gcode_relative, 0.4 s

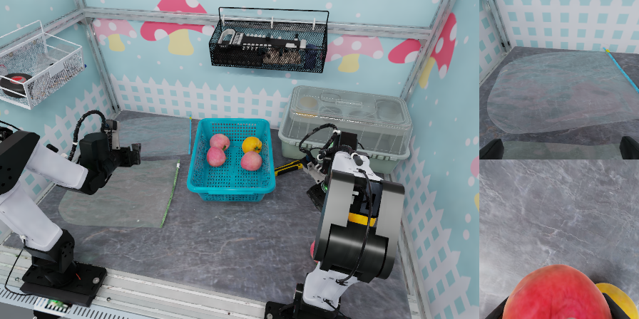R 317 -337 98, 37 -2 -93, 62 -74 26, 66. L 395 317 119, 94 15 -31, 15 -99 -1, 94. Camera -242 -194 744, 71 14 -69, 19 -98 0

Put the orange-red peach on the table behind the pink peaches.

T1 G91 G1 X-7.0 Y-10.7 Z-36.8 A0.1 B0.0 C-3.3 S63.5
